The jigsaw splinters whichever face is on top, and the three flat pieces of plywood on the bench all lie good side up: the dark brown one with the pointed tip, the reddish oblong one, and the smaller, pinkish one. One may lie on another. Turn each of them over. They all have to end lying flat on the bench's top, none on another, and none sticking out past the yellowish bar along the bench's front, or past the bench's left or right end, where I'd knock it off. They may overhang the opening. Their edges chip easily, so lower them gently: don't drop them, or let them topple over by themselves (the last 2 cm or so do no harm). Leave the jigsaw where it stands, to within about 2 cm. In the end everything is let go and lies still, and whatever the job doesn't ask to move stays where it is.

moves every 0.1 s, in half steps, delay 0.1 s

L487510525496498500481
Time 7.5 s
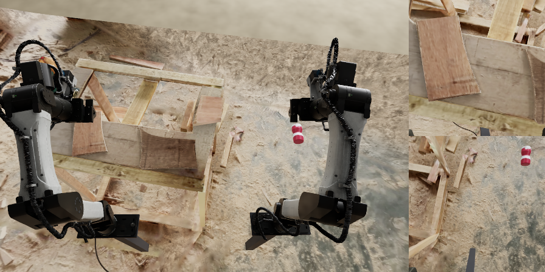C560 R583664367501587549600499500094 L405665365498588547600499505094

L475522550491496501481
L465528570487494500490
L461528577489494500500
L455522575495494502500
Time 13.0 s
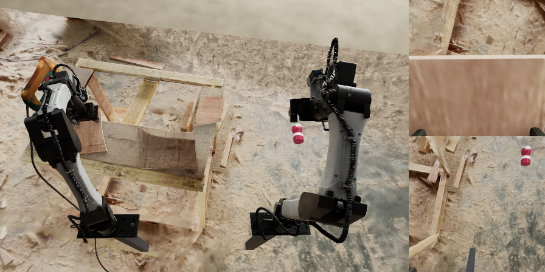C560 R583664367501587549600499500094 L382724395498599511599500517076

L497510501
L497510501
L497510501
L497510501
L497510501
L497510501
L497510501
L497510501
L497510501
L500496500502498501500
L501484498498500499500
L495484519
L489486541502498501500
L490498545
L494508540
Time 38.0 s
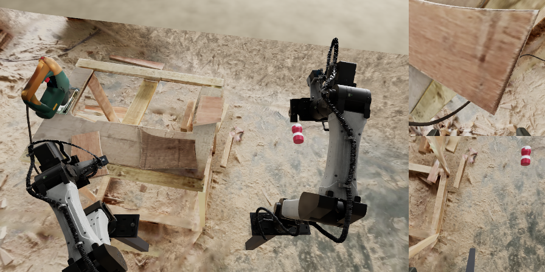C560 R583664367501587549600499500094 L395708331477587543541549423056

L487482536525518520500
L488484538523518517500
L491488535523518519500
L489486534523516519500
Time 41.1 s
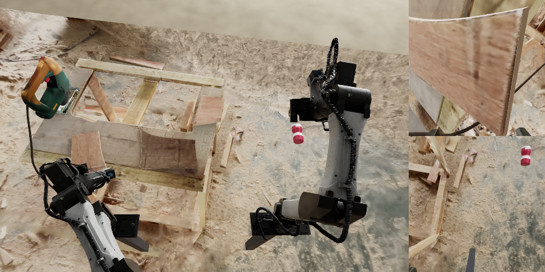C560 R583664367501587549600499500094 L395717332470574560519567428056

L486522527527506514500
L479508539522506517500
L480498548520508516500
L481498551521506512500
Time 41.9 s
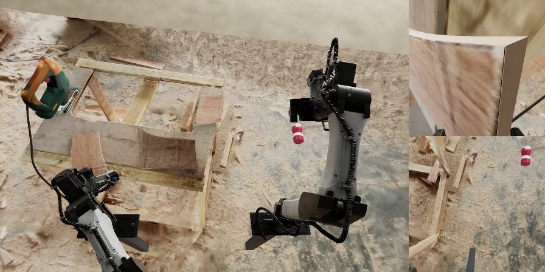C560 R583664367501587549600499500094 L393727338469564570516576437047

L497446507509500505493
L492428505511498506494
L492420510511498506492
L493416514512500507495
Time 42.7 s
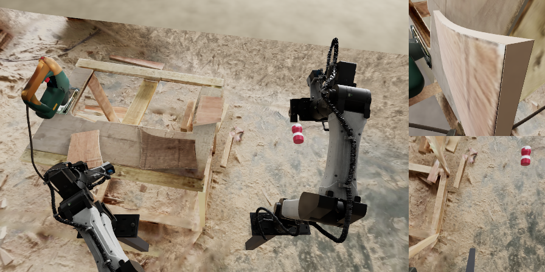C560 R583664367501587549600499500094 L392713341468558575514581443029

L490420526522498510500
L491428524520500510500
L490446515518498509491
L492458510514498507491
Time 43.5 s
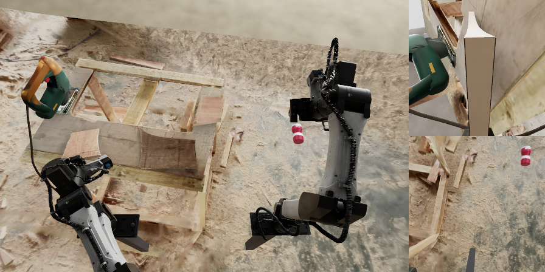C560 R583664367501587549600499500094 L392704345467550580512587451009

L509480499503504499492
L519470505504512495492
L519440518506526489492
L519418528508538484492
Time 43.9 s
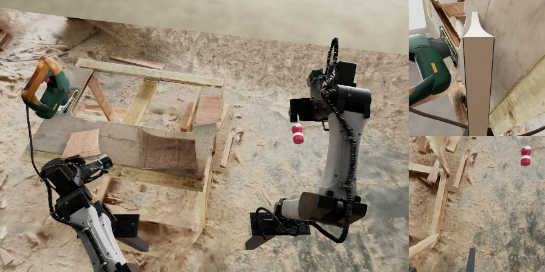C560 R583664367501587549600499500094 L392703345469550581512587452009

L495398537507536494493
L478382543510534508493
L486398533521504478493
L497426520531472439493
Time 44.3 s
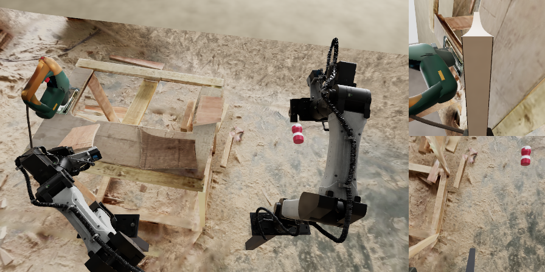C560 R583664367501587549600499500094 L388693349480555582517584448009

L514456509536450403493
L513460505539436382493
L511460504538428373493
L509462503539424367493
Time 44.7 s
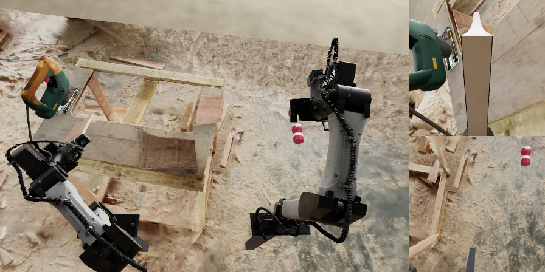C560 R583664367501587549600499500094 L388691351483554582563570467009

L509462503539422365493
L509460505541422366493
L509458505541420366493
L509458505541420366493
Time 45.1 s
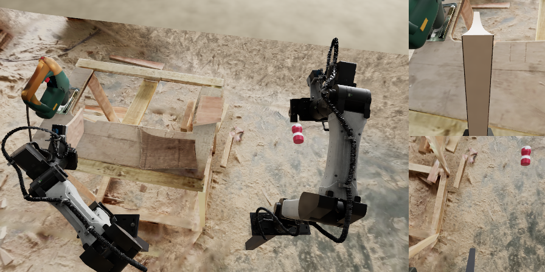C560 R583664367501587549600499500094 L388691351483555582598515510009

L509458505541420366493
L507460505541420366493
L507466511530448390493
L505472515524476413493
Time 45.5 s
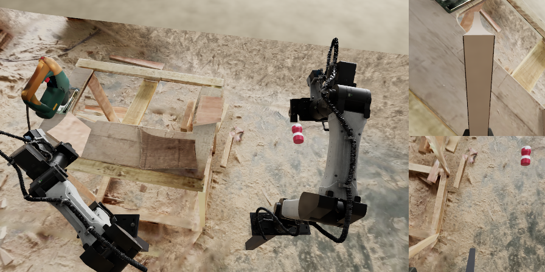C560 R583664367501587549600499500094 L387690351483555582573451547009

L506474519519498430493
L507474522518510440493
L511468523519514449493
L509464522519516454493
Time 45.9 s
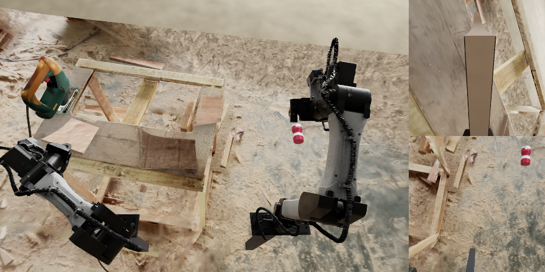C560 R583664367501587549600499500094 L385694352498557582541426553009

L503466520517514459493
L493470519515512461493
L491472518515510461493
L493470519516510461493
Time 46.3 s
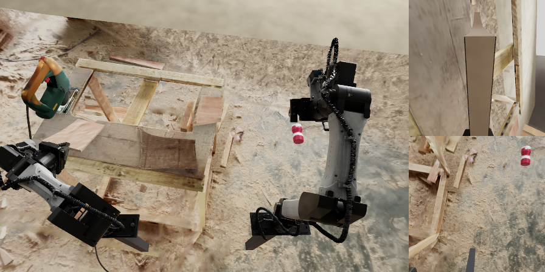C560 R583664367501587549600499500094 L383696354513555582522417552009

L503466516519510473493
L504464512517510483493
L500462511517508489493
L494464511514508490493
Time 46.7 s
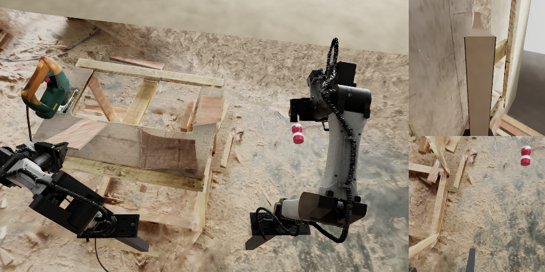C560 R583664367501587549600499500094 L381698356521552583509415551009

L494468511514508492493
L494470511514508492493
L494470511515506493493
L498466510515506495493
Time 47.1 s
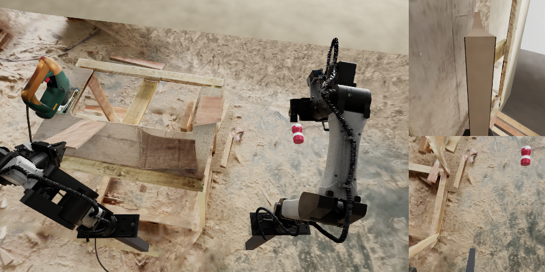C560 R583664367501587549600499500094 L379699357524552582504415552009

L502464507515506499493
L504460508516508502493
L505460508517508500493
L505460508517508500493
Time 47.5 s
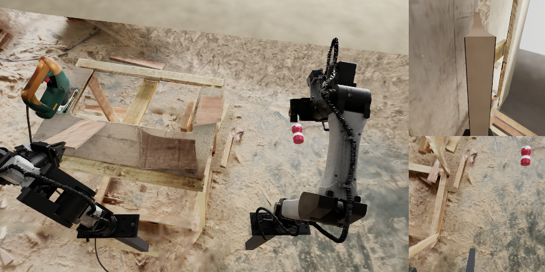C560 R583664367501587549600499500094 L378699357524551582503415552009

L506462507515506499493
L504468506513506500493
L507478503509504499493
L506488502506504500493
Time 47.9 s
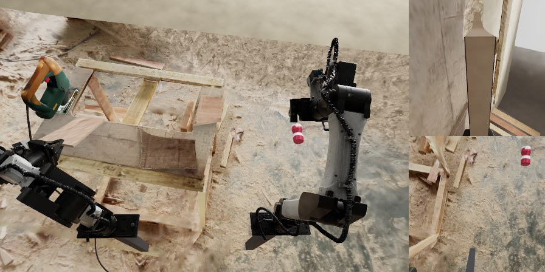C560 R583664367501587549600499500094 L378695358526547584505412548009

L504494500
hold
hold
hold
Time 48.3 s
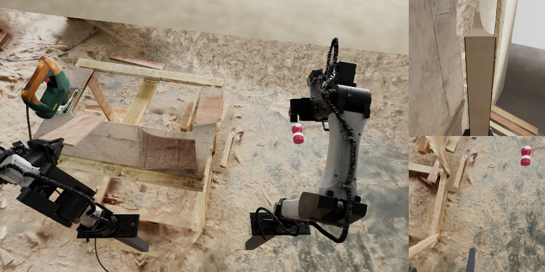C560 R583664367501587549600499500094 L379694358527545585505411546009

hold
L486510508505498508493
L474520512512496515493
L479536509512496513493
L488552504511496504493
L496552500507496498493
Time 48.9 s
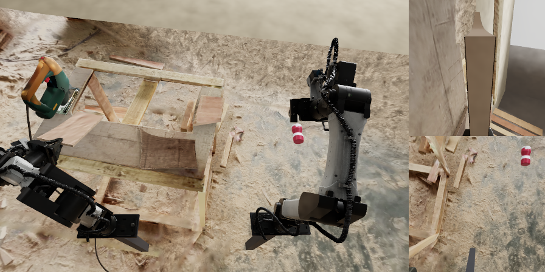C560 R583664367501587549600499500094 L377696358525543587509410542009

L496550499506496496493
L497544497501496496493
L500544496498496495493
L501534498495496496515
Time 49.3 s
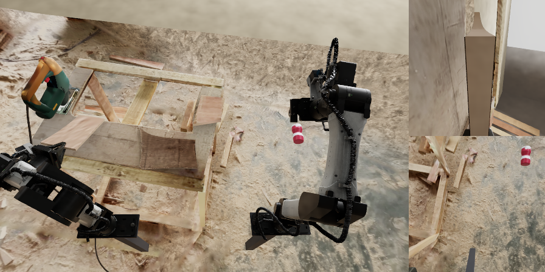C560 R583664367501587549600499500094 L377702358524541588508409541009

L502528501493498495515
L499536497494496500513
L494550493491496501500
L493564491487496501500
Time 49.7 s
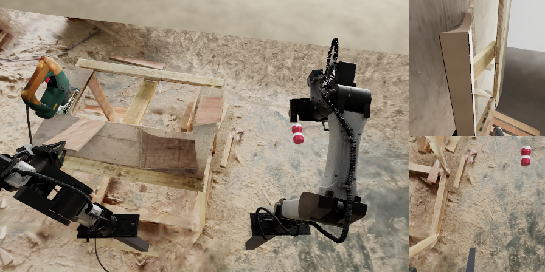C560 R583664367501587549600499500094 L377703358524541588508409540023

L492576488482494502500
L495580490477494504506
L499580491475496505506
L499568491476496506500
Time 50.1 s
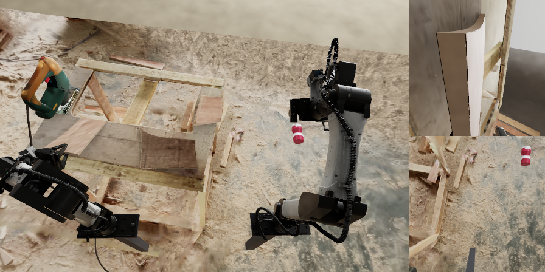C560 R583664367501587549600499500094 L376708357523543587506410543027

L501566492475496504500
L505564493473496503500
L507564494471496502500
L505564493472496500500
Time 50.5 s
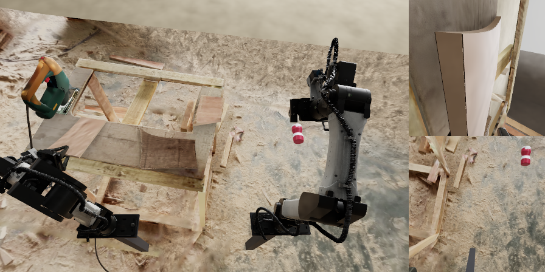C560 R583664367501587549600499500094 L376712357522549584508413548029

L503558491475494499500
L507556494475496497507
L509550499475498497507
L509548499478498496500
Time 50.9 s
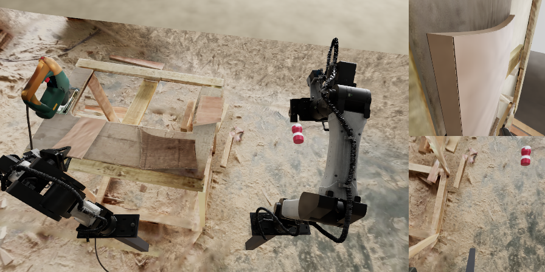C560 R583664367501587549600499500094 L376715358523553581508416553034

L504542495482496497500
L498534493483494500500
L498532493485494501500
L498532493485494501500
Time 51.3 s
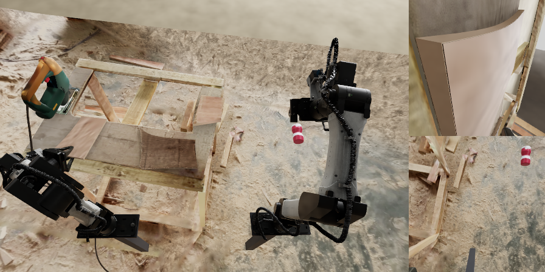C560 R583664367501587549600499500094 L377717358525555580508417555035

L498532493485494501500
L498528493487494501500
L500524494491496501500
L502518494494498500500
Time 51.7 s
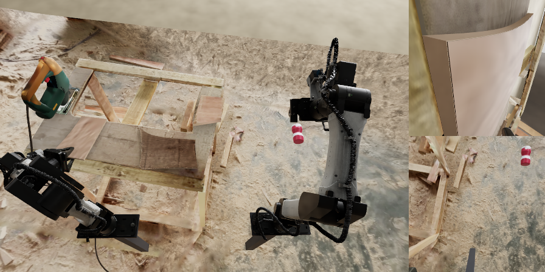C560 R583664367501587549600499500094 L377719358523559578507419559035

L501510496
L501504498
hold
hold
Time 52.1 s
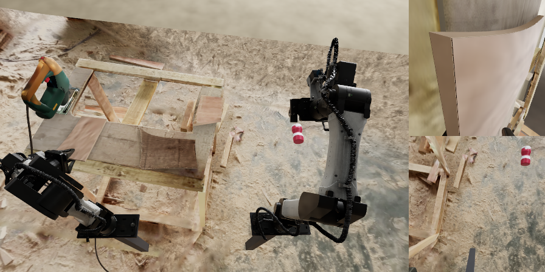C560 R583664367501587549600499500094 L377721357522561576507421561035

hold
L506504483495500496500
L512506468488500493500
L512506457486500493500
L507502452485500494500
L502496454488502498500
L501492456489504500500
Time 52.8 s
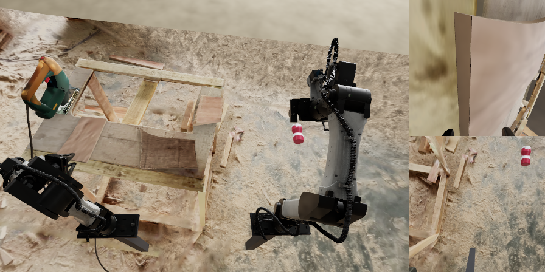C560 R583664367501587549600499500094 L378722353523564574504424565035

L502478467487504501500
L505466476482504502500
L502442488480504503500
L498422493480502508500
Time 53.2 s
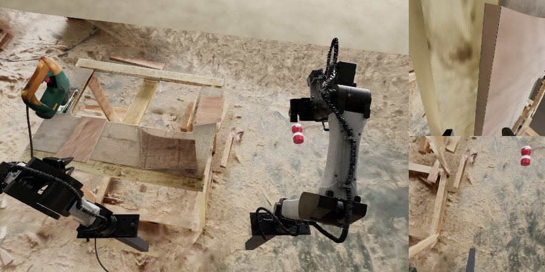C560 R583664367501587549600499500094 L377721349524568569504428569035

L531432503482514515540
L568456506482524519540
L572480501482522513524
L573490499484522513500
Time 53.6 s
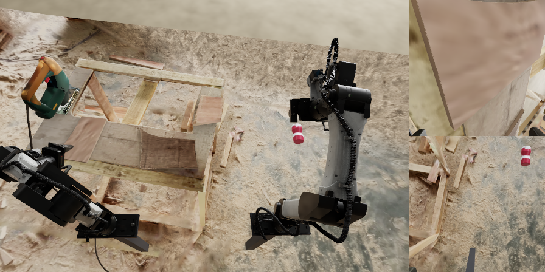C560 R583664367501587549600499500094 L381712352523574563520433571076

L578500497484522515500
L566502495484518513500
L566494499487522519500
L563494502487522523500
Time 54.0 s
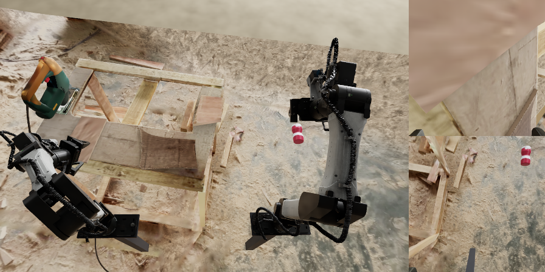C560 R583664367501587549600499500094 L393712355525579556537438570079

L556498499489518519500
L557496502490518522500
L554494509490520526500
L544494508493516525500
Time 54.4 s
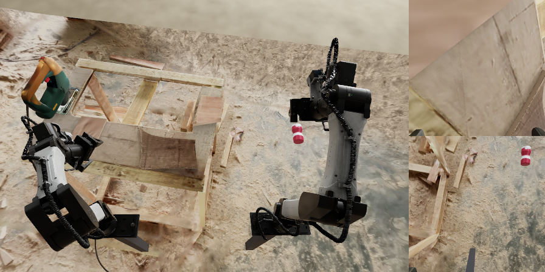C560 R583664367501587549600499500094 L405711357526584548553446565079

L543488512495516526500
L543484516496516528500
L538480518498516527500
L540474524500516528500
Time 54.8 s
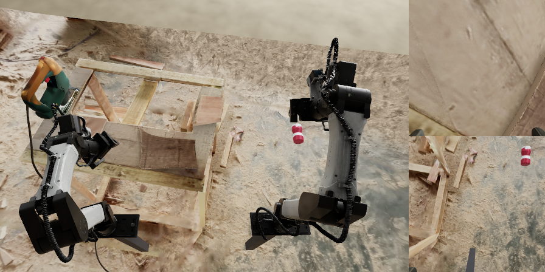C560 R583664367501587549600499500094 L417713357525589538569456557079

L541474528498518529500
L538478525497516525500
L543480522495516526500
L546482519494518528500
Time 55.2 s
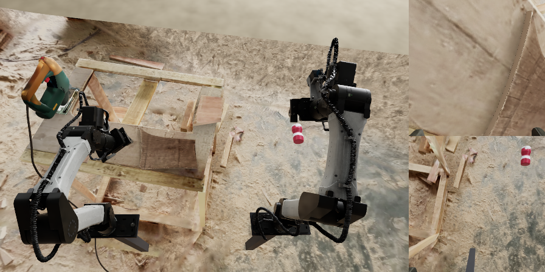C560 R583664367501587549600499500094 L428712361522592534581464545079

L541480517495516526500
L543480516495518526500
L546482515492520527500
L537482514493518525500
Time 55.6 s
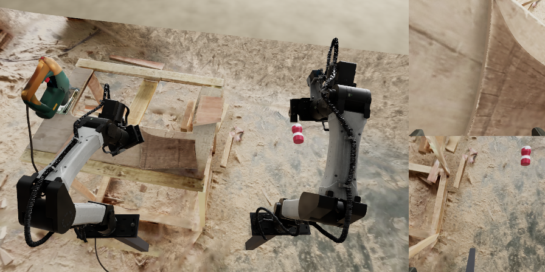C560 R583664367501587549600499500094 L439711364517594528590473533079

L543482516495520526500
L543480516495520526500
L541480515495520524500
L549482516495524526500
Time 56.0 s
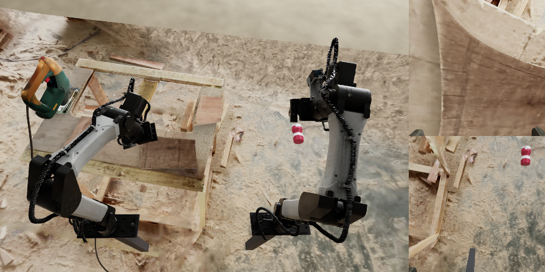C560 R583664367501587549600499500094 L450710367513596523596482520079

L544482514493524530500
L538484512493524530500
L528486510495520524500
L515486506496516522500
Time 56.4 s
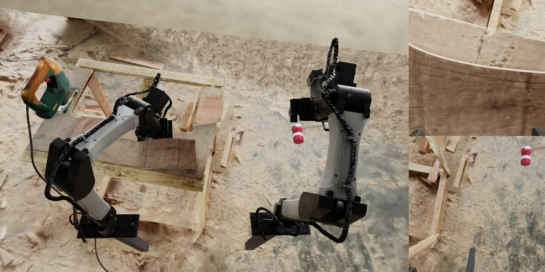C560 R583664367501587549600499500094 L462709371508598520599490507079

L511486506497514518500
L509486505498514516500
L503488503498512516500
L501488503499510515500
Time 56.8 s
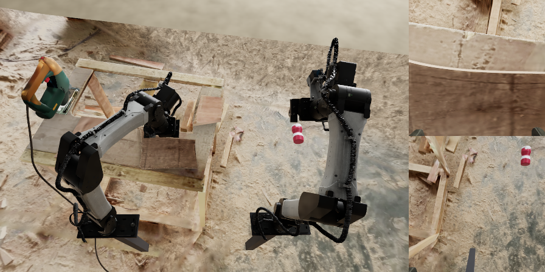C560 R583664367501587549600499500094 L467709372506598518600494500079

L501488503499508515500
L499488504499508515500
L499488504500508513500
L497488503500508513500
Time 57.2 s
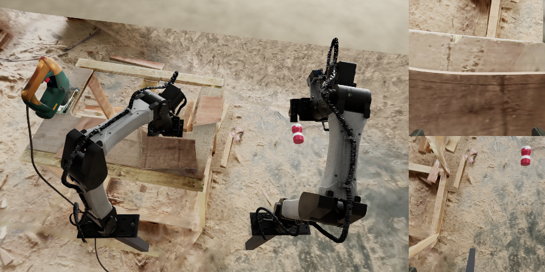C560 R583664367501587549600499500094 L470709373505598518600496496079

L491488501500506513500
L489488502500504513500
L485490501500502513500
L483490500500502511500
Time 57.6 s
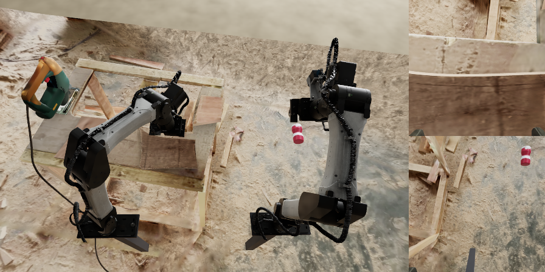C560 R583664367501587549600499500094 L472708373505598517600497494079

L484490498500502511500
L484490498500502511500
L487492500501502509500
L492496499500500506500
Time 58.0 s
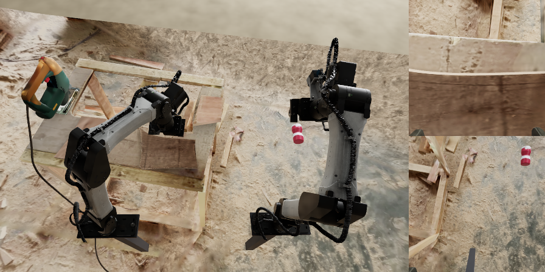C560 R583664367501587549600499500094 L471707373502598517600499493079

L494500498
hold
hold
hold
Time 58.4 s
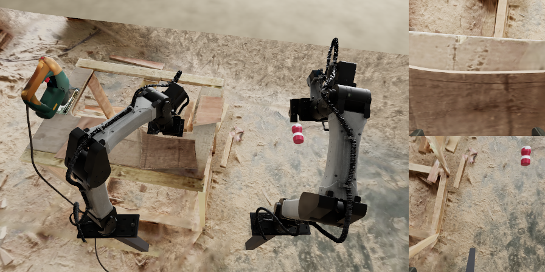C560 R583664367501587549600499500094 L470707373499599517600502493079

hold
L503514516494500500500
L504526529487500500500
L504540540483500500500
L501546539479500499500
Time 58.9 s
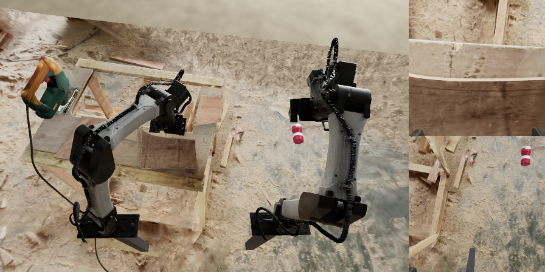C560 R583664367501587549600499500094 L471709376498599515600503492079

L498542535477500498500
L502540535476500495500
L503540520481502495500
L500542506485502494500
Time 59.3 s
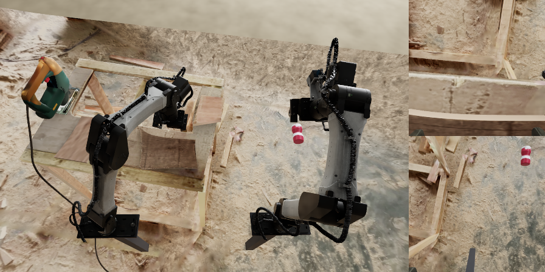C560 R583664367501587549600499500094 L471717385495600508600505493079

L499538491489500494500
L502536490492500493500
L500538489492498493500
L503536493495498492500
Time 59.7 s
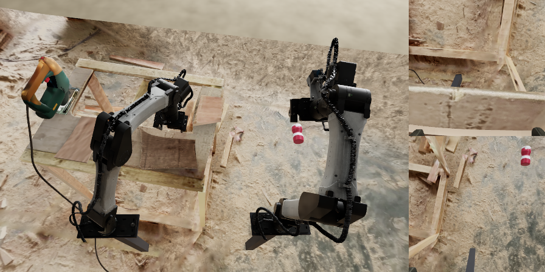C560 R583664367501587549600499500094 L470721385494600504599506491079

L505532493497498490500
L504528489497498490500
L504520484499498491500
L505510481500498489500
